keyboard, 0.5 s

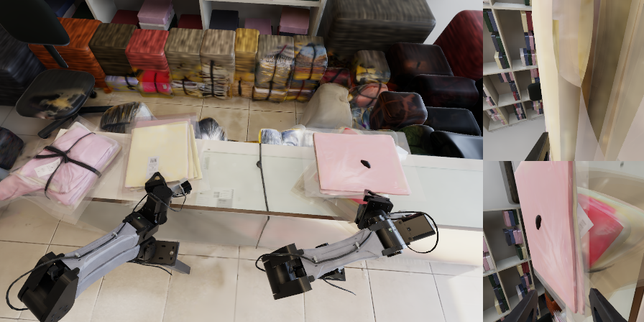R 396 735 263, 15 59 79, -11 81 -58, 53. L -296 848 382, -22 38 90, 10 93 -36, 40. Camera 937, 1 88 48, 100 -1 0

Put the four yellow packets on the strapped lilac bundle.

L> a2 r51 w11 i11 j2 x15
